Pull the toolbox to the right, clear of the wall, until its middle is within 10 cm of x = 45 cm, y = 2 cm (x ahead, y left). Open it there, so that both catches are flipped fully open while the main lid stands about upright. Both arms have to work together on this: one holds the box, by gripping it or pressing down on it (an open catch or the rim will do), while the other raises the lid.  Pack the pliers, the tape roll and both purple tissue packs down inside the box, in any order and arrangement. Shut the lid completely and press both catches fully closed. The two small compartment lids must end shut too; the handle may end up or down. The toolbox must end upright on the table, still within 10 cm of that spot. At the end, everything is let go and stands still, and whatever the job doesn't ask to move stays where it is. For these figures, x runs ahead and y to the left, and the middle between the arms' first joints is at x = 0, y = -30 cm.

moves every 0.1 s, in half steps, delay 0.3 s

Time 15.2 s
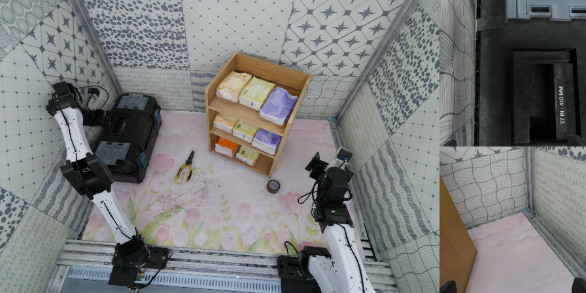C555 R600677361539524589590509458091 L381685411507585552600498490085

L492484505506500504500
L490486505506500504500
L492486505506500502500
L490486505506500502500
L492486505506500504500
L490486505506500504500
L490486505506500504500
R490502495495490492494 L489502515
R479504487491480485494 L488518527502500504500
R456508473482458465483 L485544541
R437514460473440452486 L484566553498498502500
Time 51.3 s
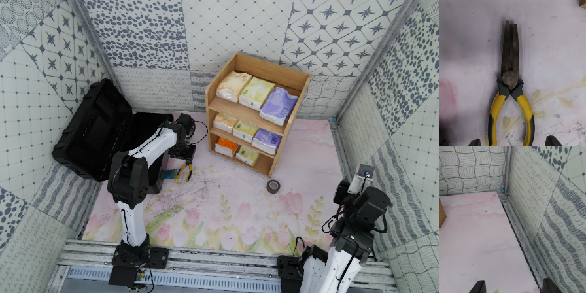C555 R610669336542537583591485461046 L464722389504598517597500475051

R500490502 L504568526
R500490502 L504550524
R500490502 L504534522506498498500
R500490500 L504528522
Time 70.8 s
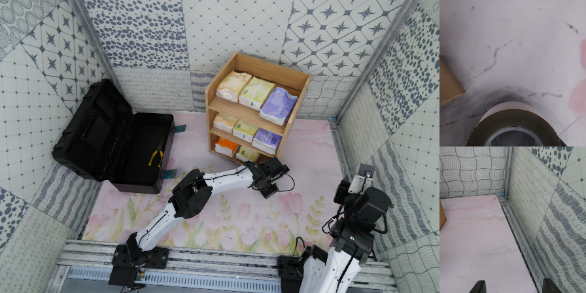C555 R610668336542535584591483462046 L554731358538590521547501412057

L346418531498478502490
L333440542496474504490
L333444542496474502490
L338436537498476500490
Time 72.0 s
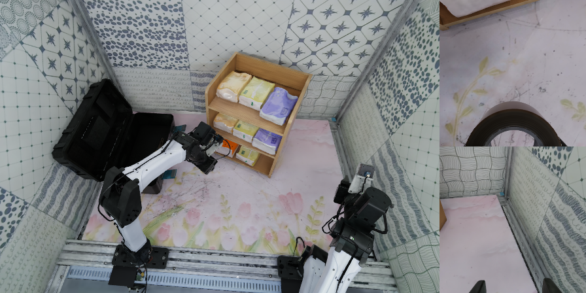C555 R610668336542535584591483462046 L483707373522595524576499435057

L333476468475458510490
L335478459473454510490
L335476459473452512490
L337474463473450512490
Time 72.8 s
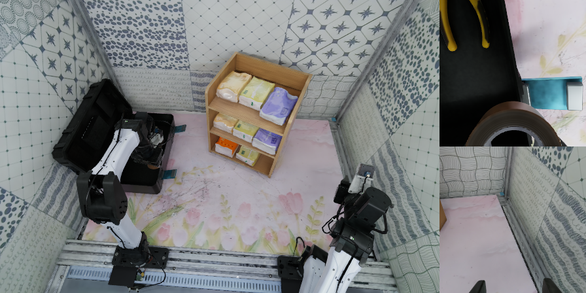C555 R610668336542535584591483462046 L429707372504600504598496481057

L471564480498496506490
L479572491504500506490
L482558505508500505490
L483542513510498505490
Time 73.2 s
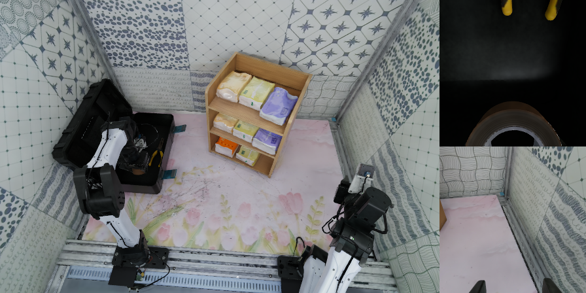C555 R610668336542535584591483462046 L419717366502600492600497491057

L485526519512498505490
L487520515510498505490
L487520509508498505490
L488522507506498506490
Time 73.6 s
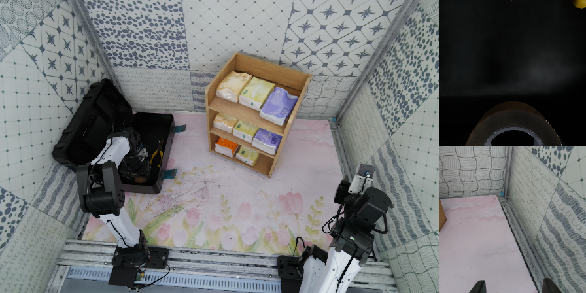C555 R610668336542535584591483462046 L418728366502600493600498491057

L488518503504498504490
L488512503504498504490
L490504501
L490504497502498504490
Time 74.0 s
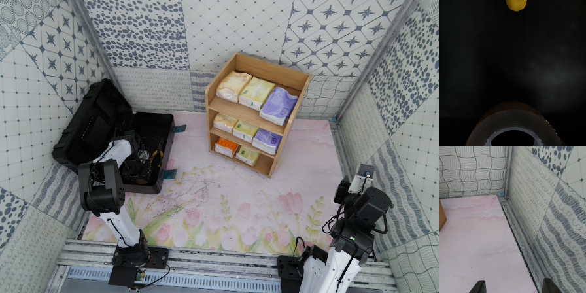C555 R610668336542535584591483462046 L418733366502600494600498491057

L492504497
L490502497
L490502497
L490502497
L492502497
L490502497
L490502497
L490502497
L490500499502498504514
L490496499
L490492501504498504511
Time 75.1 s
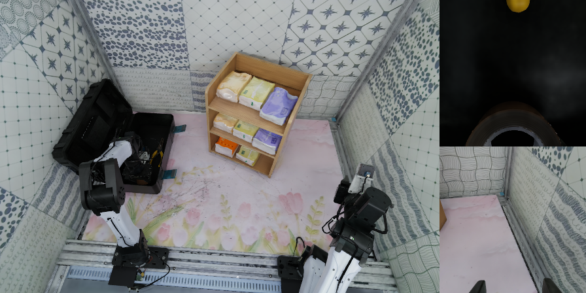C555 R610668336542535584591483462046 L418734366502600494600498491057

L490484503504498504500
L490460503504498504500
L490436503504498504500
L490394505504498504500
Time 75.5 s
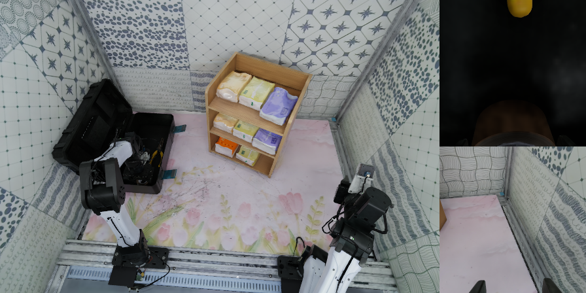C555 R610668336542535584591483462046 L418735367502600494600498491069

L490358505506498504500
L504344500510504505500
L517346491514510505500
L551376484524528504500
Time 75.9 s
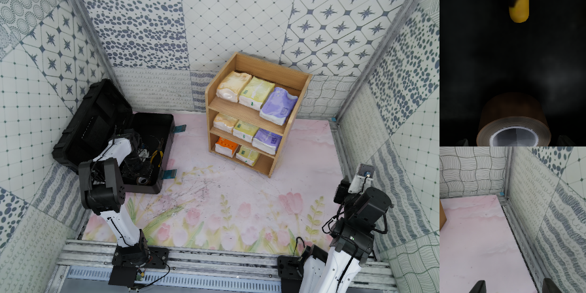C555 R610668336542535584591483462046 L417727369501600495600498491069

L582402490536544505500
L608426498555558506500
L619442512567566505500
L622448529577568505500
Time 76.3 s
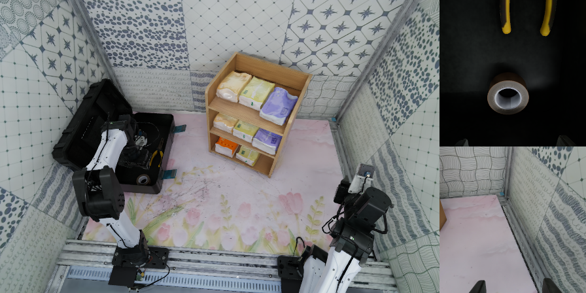C555 R610668336542535584591483462046 L423709371500600506598501480069

L624442549584570504500
L624438557590570502500
L627432561592570500500
L630424559596568499500
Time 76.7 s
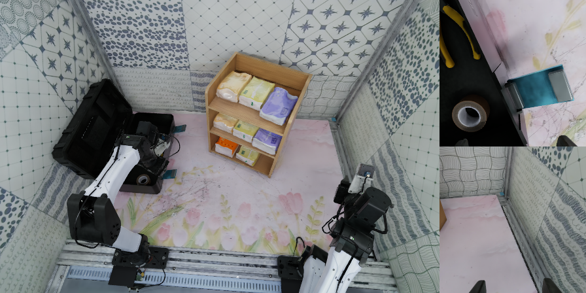C555 R610668336542535584591483462046 L445706368507595531583511446069

L636418557598568499500
L643414542604562501500
L646408530608558502500
L651404511615552504509
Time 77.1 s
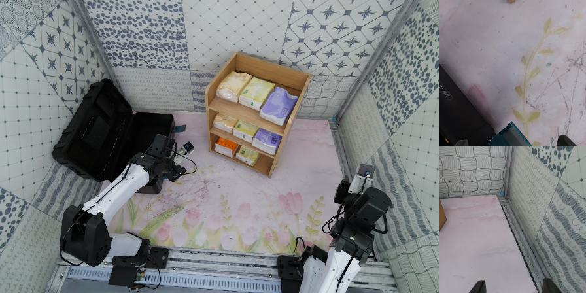C555 R610668336542535584591483462046 L465705371524580555557534425069

L652394501619546504509
L652392495620540502510
L650394489620536500505
L645388488620534494507
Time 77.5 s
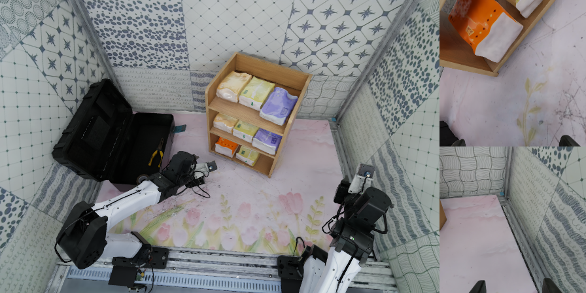C555 R610668336542535584591483462046 L490706368544556571524568431078

L643380484620532490505
L630372501609526480505
L620366518600520473500
L606356547585510460500
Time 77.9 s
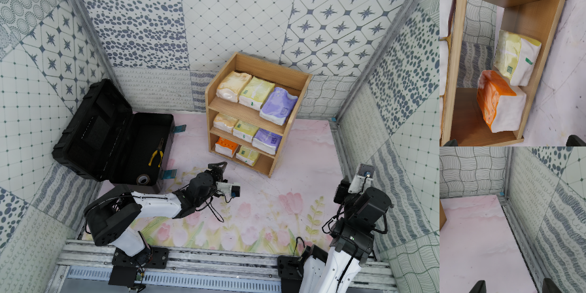C555 R610668336542535584591483462046 L515709363561528574499594466087

L596360559573506453500
L565378548555502456500
L541396535542502463500
L511410519528500470500
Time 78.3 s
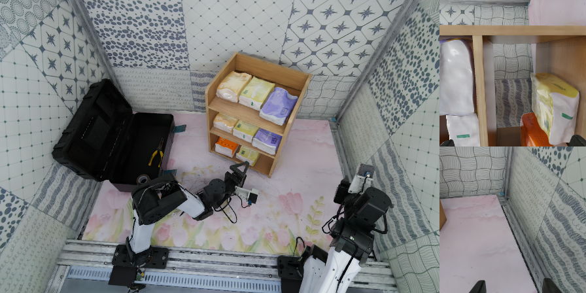C555 R610668336542535584591483462045 L535705368569498572501600502089

L499420512520498475500
L494432504513498479500
L494440502511500481500
L494444504509500483500
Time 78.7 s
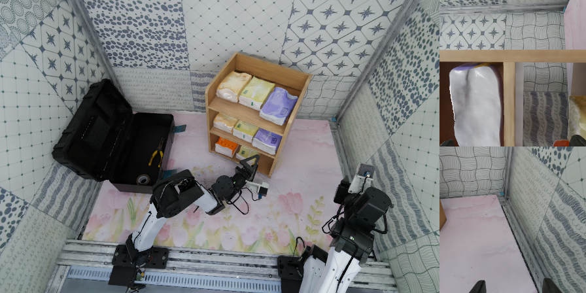C555 R610668336542535584591483462045 L541699373569483570509599514089

L494444504509500483500
L494444504509498483500
L494444504509498483500
L494444504509498483500
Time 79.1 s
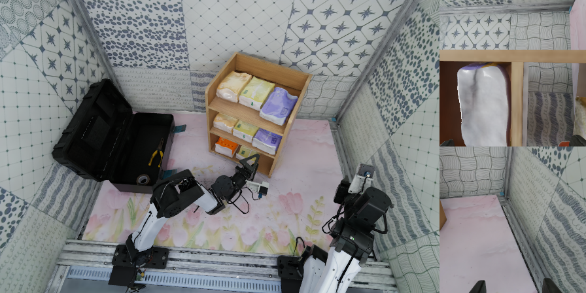C555 R610668336542535584591483462045 L541699372569482570510598515089

L494444504509498483500
L494444504509498483500
L494444504509498483500
L494444504509498483500
L494444504509498483500
L494450504507498483500
L492460505505500488500
L492468503503500490500
L494472502501500492500
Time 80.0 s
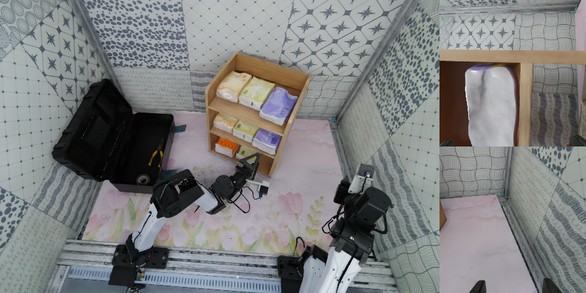C555 R610668336542535584591483462045 L541696373568479570513598518089

L494472502501500492500
L494472502501500492500
L494472502501500492500
L494472502501500492500
L494472502501500492500
L496474502501500492500
L496474500501500492500
L498474498504500494500
L498476498502500494500
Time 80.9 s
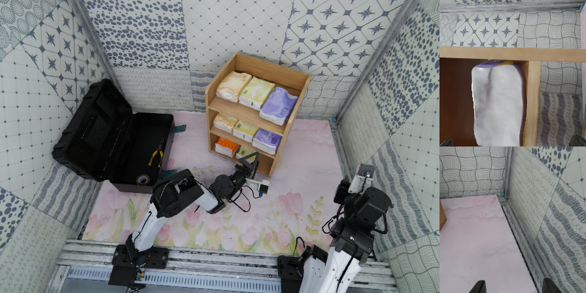C555 R610668336542535584591483462045 L540695373568478570514597518089

L498476498
L498478498
L498480498
L498482498
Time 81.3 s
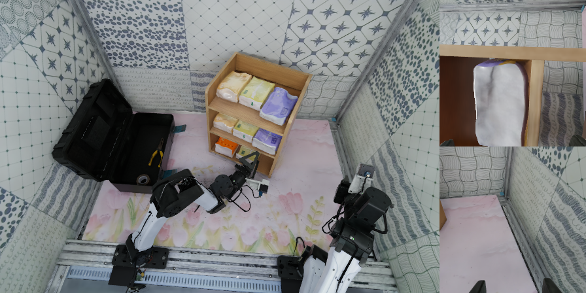C555 R610668336542535584591483462045 L540695373568477570514597518089

L498482498
L505482514
L512484529
L521490549500500498500
L528512560
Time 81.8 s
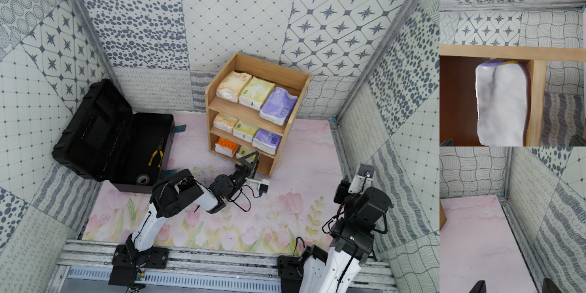C555 R610668336542535584591483462045 L540694373567476570515597518089

L532532554493502511500
L530538550491502515500
L519522545489498515500
L509510537489496513500
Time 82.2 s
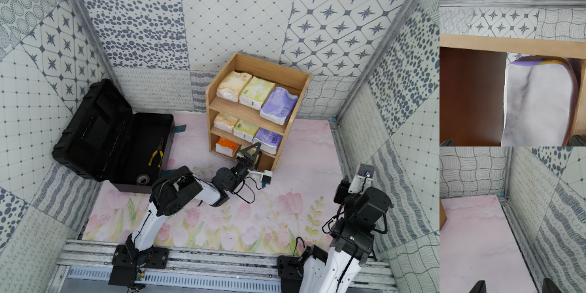C555 R610668336542535584591483462045 L543686379566469568522595522089

L508506522489498515500
L509498513489500515500
L518500527476498526500
L525502540462498537500
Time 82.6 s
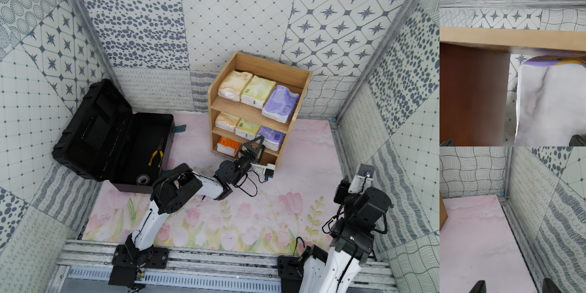C555 R610668336542535584591483462045 L545683384567470568521595522089

L525520542459498541500
L519548537459498541500
L512590525464500537495
L509620515468500532495
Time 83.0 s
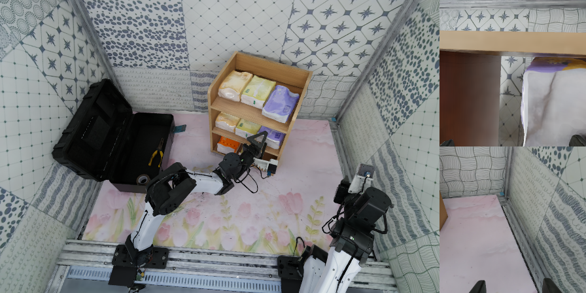C555 R610668336542535584591483462045 L548678388569483571511599512089

L505628508474500530494
L504632504476500528500
L500644496474500530500
L497658490472500534500
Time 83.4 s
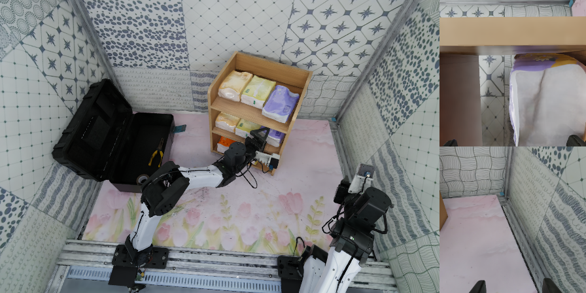C555 R610668336542535584591483462045 L549683391569498572501600502084

L490652475474500532500
L483648459474500532500
L478642445474502532500
L476632440474502534500
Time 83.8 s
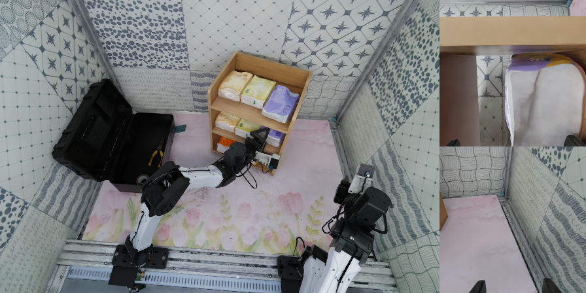C555 R610668336542535584591483462045 L549683391569497572502600502081

L478620439476500532495
L478610439478500530495
L483588453482498525495
L486534467491498513500
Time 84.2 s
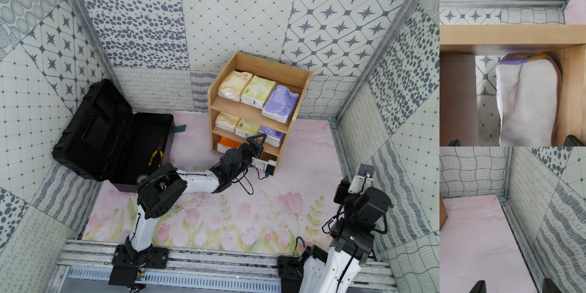C555 R610668336542535584591483462045 L545687384570499571500600501079

L491470485502496498500
L493442492505496492500
L495474492502498498483
L499508492496498506483
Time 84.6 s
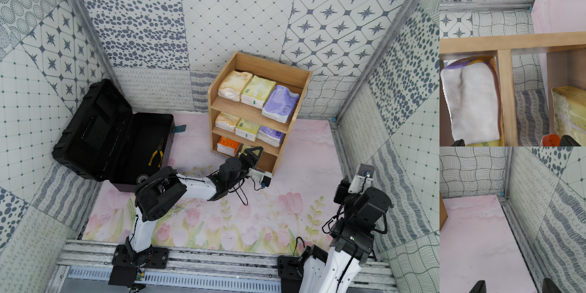C555 R610668336542535584591483462045 L542696379570510571491599494074

L501532492493500511475
L501544492491500515484
L501550490489500517477
L501558490487500517485
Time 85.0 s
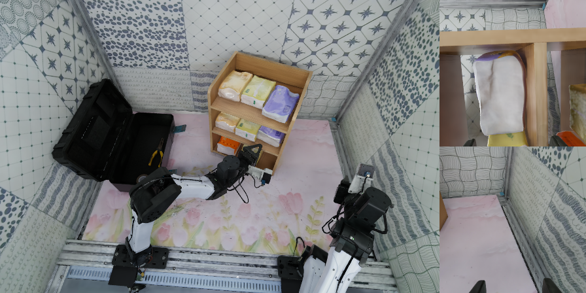C555 R610668336542535584591483462045 L542692379569508572493600495050

L501550490489500515492
L501542490491500513500
L501538492493500511500
L501534492495500508500
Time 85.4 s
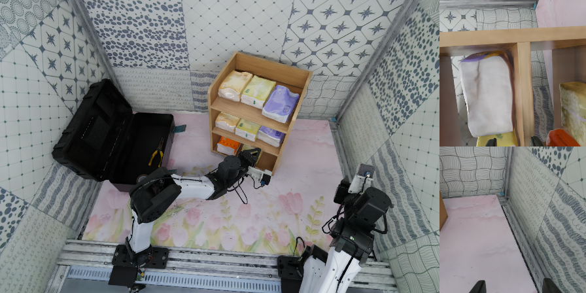C555 R610668336542535584591483462045 L541695379569513571489599492027

L501530492495500508500
L501530492495500508500
L501530492495500508500
L501530492495500508500
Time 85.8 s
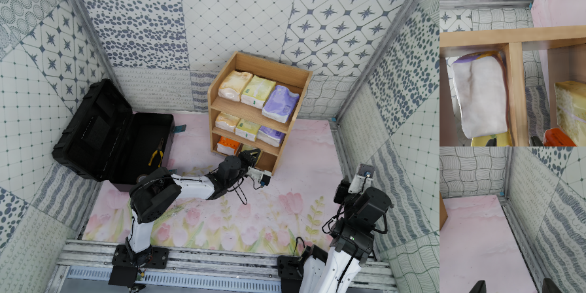C555 R610668336542535584591483462045 L541696379569514571488599492027

L501530492495500508500
L501528492496500506500
L503526492496500506500
L503524492496500506500
L503524492496500506500
L503524492496500506500
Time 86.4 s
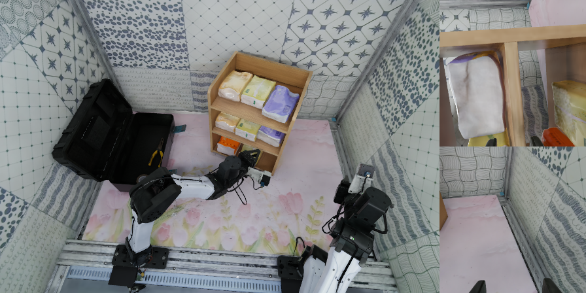C555 R610668336542535584591483462045 L541696379568515572487599491027

L503524492496500506500
L503524492496500506500
L503524492496500506500
L503524492496500506500
L503522492
L502520496
L500518498
L500516500
L500516500
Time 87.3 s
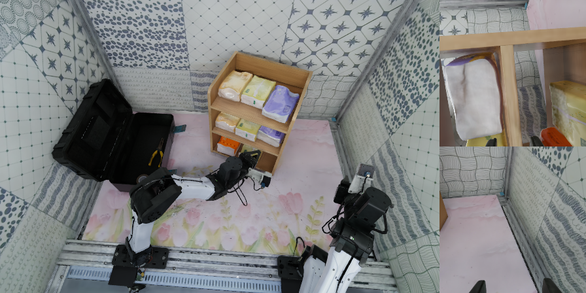C555 R610668336542535584591483462045 L542697378568517571486599490027

L500514500
L500514500
L500506498506502496511
L498500494511502489511
L495494492519502481520
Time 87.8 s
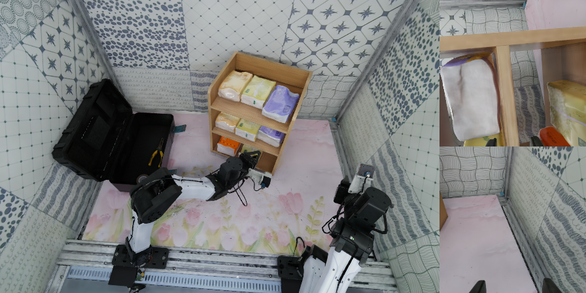C555 R610668336542535584591483462045 L541698378568517572485598490027

L497480492524502474514
L497466490528502470522
L497454490532502468515
L495450486534502466522
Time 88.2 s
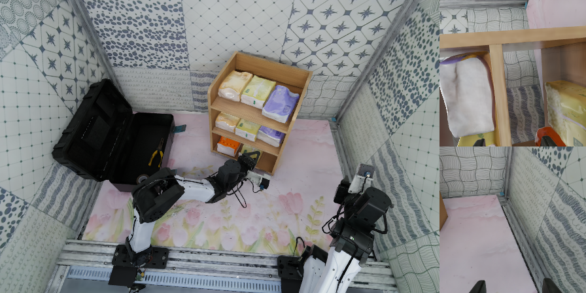C555 R610668336542535584591483462045 L541700377568512572490599494051

L491450487534500466514
L489454485532500468517
L489456485530500472510
L489462489523500478506
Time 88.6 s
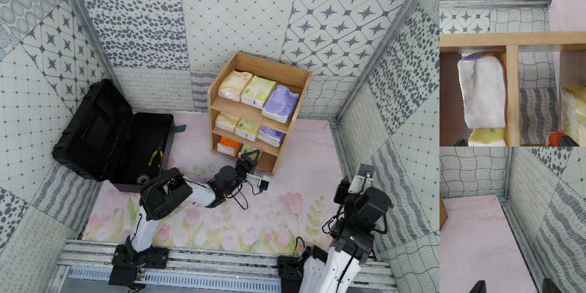C555 R610668336542535584591483462045 L541697376569494572503600505079

L491470491517500485500
L493478492511500491500
L496488494508502495500
L498496496506502500500
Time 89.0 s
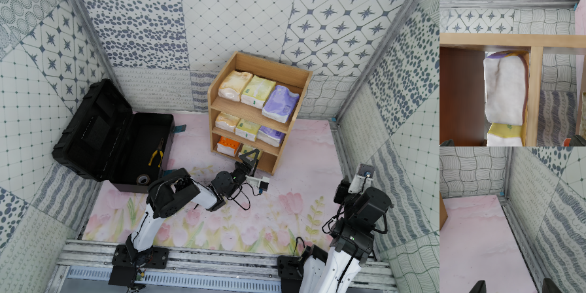C555 R610668336542535584591483462045 L540693375567480571513598514089

L498498496
L496498496
L498498496
L498498498
